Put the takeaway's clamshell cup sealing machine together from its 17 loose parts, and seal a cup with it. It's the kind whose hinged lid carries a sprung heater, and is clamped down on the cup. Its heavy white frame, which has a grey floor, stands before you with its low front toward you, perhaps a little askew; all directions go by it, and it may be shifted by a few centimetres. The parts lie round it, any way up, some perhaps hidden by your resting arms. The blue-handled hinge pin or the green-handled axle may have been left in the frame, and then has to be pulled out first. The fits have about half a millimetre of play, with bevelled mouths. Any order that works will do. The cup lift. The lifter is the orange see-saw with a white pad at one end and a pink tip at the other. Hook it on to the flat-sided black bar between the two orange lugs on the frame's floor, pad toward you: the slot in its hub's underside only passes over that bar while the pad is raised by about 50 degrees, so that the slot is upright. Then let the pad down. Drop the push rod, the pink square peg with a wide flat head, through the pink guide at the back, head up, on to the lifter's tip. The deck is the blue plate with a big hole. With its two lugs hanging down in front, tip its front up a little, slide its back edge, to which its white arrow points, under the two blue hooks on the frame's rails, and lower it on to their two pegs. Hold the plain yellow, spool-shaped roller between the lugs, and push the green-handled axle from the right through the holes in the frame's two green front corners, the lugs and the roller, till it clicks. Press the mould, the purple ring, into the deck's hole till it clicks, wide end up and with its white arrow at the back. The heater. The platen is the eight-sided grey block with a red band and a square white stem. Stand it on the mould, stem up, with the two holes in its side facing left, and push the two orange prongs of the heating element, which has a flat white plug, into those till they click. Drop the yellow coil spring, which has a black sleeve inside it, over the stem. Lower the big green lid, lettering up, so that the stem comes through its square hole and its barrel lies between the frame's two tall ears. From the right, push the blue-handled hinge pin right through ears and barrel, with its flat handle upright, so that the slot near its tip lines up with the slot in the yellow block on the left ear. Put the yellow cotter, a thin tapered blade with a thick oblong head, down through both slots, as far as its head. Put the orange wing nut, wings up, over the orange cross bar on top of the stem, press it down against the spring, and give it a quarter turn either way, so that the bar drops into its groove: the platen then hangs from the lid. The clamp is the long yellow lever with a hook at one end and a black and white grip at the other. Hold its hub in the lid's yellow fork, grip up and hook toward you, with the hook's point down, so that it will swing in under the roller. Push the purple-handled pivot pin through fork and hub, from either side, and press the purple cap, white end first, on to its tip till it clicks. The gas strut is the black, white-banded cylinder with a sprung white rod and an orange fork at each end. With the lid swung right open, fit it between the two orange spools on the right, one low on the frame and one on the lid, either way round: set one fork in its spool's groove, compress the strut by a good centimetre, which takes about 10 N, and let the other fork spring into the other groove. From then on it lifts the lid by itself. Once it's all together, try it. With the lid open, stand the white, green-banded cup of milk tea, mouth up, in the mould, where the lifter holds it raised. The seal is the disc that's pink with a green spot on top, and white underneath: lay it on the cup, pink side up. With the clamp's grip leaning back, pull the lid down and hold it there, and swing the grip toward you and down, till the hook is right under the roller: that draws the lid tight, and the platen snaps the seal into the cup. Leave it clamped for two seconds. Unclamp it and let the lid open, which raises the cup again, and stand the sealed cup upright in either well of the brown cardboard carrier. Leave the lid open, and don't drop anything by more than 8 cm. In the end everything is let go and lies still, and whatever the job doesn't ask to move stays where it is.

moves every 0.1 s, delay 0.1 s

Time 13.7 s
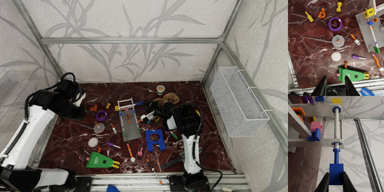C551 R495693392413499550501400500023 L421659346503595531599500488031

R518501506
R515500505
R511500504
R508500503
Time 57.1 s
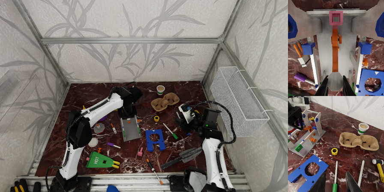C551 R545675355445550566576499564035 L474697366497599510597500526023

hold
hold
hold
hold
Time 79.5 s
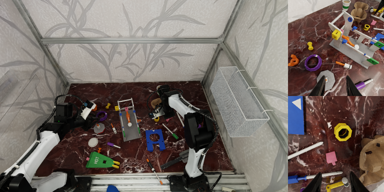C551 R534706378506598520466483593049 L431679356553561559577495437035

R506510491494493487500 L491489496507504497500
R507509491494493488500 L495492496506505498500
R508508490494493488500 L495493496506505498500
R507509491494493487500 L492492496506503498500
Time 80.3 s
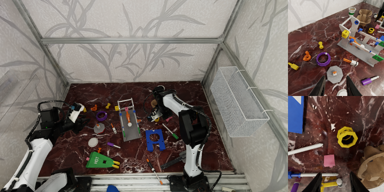C551 R533709379515597519454490588049 L421676353551554567580498440035

R507508490494495489500 L497494498504504499500
R508508489494495490500 L498493498504504499500
R508507489494496491500 L501494499504504499500
R508505489495497492500 L503495499503505499500
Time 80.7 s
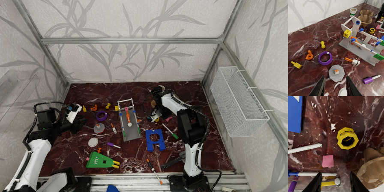C551 R533710380518597518451493587049 L418675353551553568580499441035

R507504489495498492500 L504495500503505499500
R507504489495498493500 L504495501502504499500
R507504489495498493500 L504495501502504499500
R506504490496498494500 L504495501502504499500
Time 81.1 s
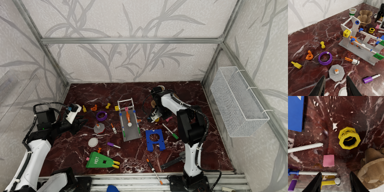C551 R533710379520596518450495587049 L418675352551553568580500440035

R505503493497499496500 L503495502502503499500
R504503495498499497500 L502496502502502499500
R503503496 L501496503
R502503497 L500496503
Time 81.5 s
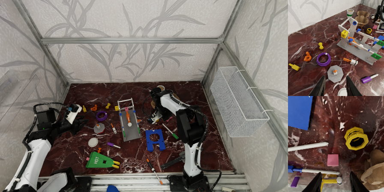C551 R534710378524596516449499586049 L420675352554552567578499438035

R501503498 L499496503
R500502498 L499496503
R500502499 L499496503
L499496502
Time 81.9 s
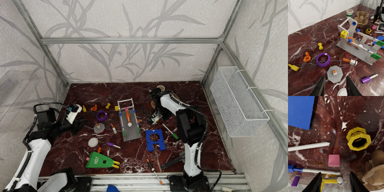C551 R535711377525596515449500586049 L420675352554551566578499437035

L499497502
L499497501
hold
hold
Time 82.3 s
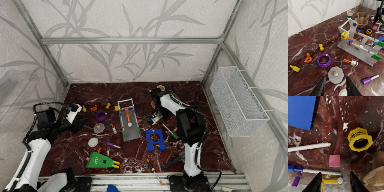C551 R535711377525596515449500586049 L420674353554550567578500437035

hold
hold
R503508501
R506515502
R509519503501499501500
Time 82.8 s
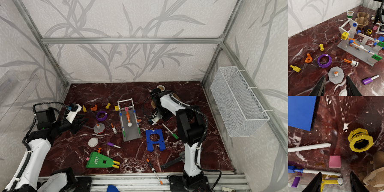C551 R535712377525596515448501586049 L419674353554550567578500437035

R506514506
R506510508
R504508510503500502500
R504509508
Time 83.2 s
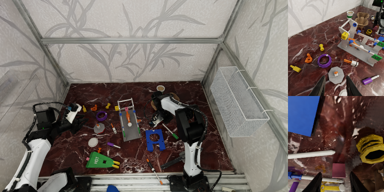C551 R537717376526596514447502585049 L419674353554550567578500437035

R504509507
R504509505
R503508505
R503508505
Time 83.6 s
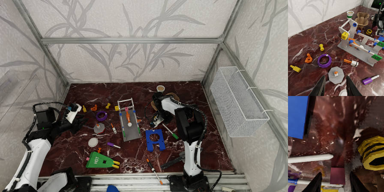C551 R538720377525596515447501584049 L419674353554550567578500437035

R502505505
R502503505
R502501504
R502500504
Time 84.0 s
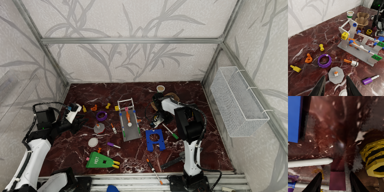C551 R538722377525596515446501584049 L419674353554550567578500437035

R502500503
R502500503
R501500502
hold
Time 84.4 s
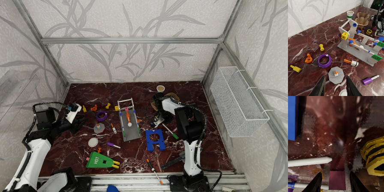C551 R539722378525596515447500585049 L419674353554550567578500437035

hold
hold
R500500500500499500460
R500500500500499500460
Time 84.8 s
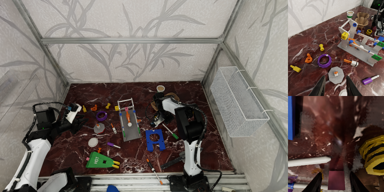C551 R539722378524596515447500585039 L419674353554550567578500437035

R500500500500500500472
R500500500500500500477
R500500500500500500477
R500500500500500500477
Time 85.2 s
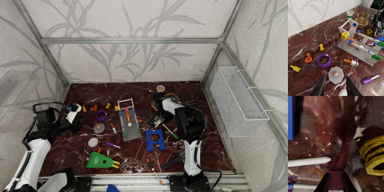C551 R539722378524596516447500585024 L419674353554550567578500437035

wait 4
R500490500
R500480500
R499469501502504504490
R497458503504509508490
R492444505507514513490
R487434506510518516490
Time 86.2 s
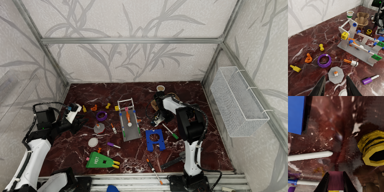C551 R539718378522597514450499586024 L419674353554550567578500437035

R480430505510520518490
R476432503509521519490
R472436502508522520490
R469439500508522521490
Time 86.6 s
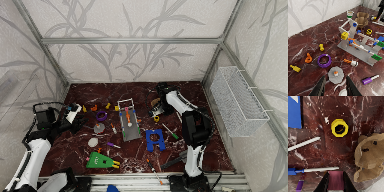C551 R534701381509598520467484593024 L419674353554550567578500437035

R465441500508523521490
R460441501508522521490
R457444502509522522490
R457447503509523522490
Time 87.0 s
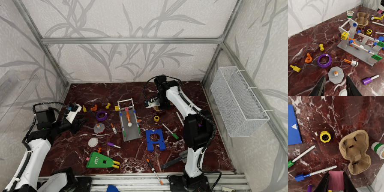C551 R525687382497597525490475596024 L419674353554550567578500437035

R457452503509523523490
R455452505510523523490
R454455507512523524490
R452455511514523525490
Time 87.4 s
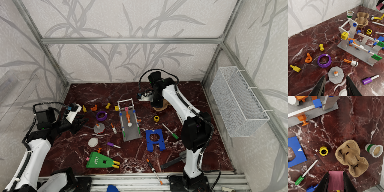C551 R513680382488595530514471595024 L419674353554550567578500437035

R451456514515524526490
R451458516516524526490
R451463516516524526490
R453467517516525526490
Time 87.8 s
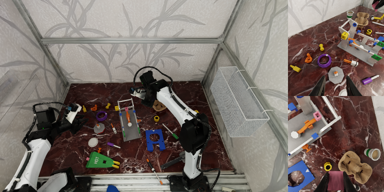C551 R502676383480590538534470589024 L419674353554550567578500437035

R456472517516525526490
R457472519517526526490
R459474520518526527490
R459475521518526528490
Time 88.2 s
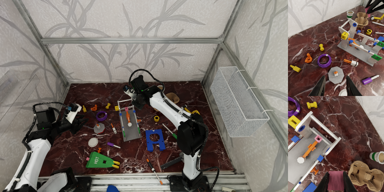C551 R488678384475583550559472576024 L419674353554550567578500437035

R461480521518526528490
R462482522518526528490
R465488521518526528490
R467495521517526528490
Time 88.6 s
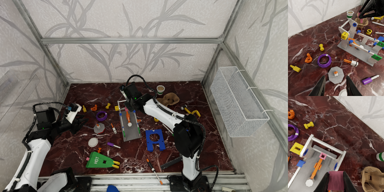C551 R478680386473573563577477559024 L419674353554550567578500437035

R473498519517526528490
R476495519517525528490
R482485518516520525490
R486481517515516522490
